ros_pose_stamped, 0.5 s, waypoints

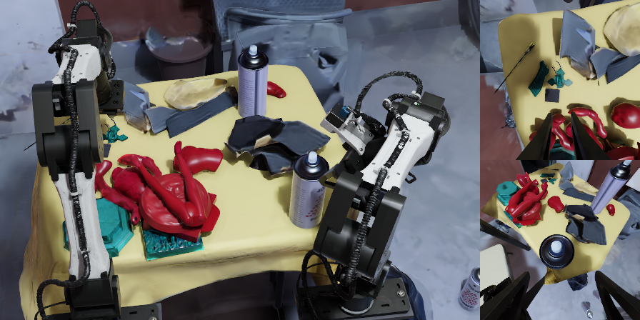R 195 -223 189, 48 55 -68, 77 -63 3, 94. L 456 219 114, 31 -1 -95, -10 -99 -2, 27. Camera -576 51 1125, 65 -8 -76, -12 -99 0
right_pose: {position: {x: 0.1953, y: -0.2232, z: 0.1895}, orientation: {x: -0.827, y: -0.398, z: -0.365, w: 0.158}}
right_gripper: {position: 0.0936}
left_pose: {position: {x: 0.4559, y: 0.2193, z: 0.1135}, orientation: {x: -0.986, y: 0.050, z: -0.159, w: 0.001}}
left_gripper: {position: 0.0266}

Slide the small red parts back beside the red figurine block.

right_pose: {position: {x: 0.1884, y: -0.2236, z: 0.1915}, orientation: {x: -0.838, y: -0.391, z: -0.342, w: 0.165}}
right_gripper: {position: 0.0940}
left_pose: {position: {x: 0.4578, y: 0.2193, z: 0.1143}, orientation: {x: -0.986, y: 0.050, z: -0.160, w: 0.002}}
left_gripper: {position: 0.0265}
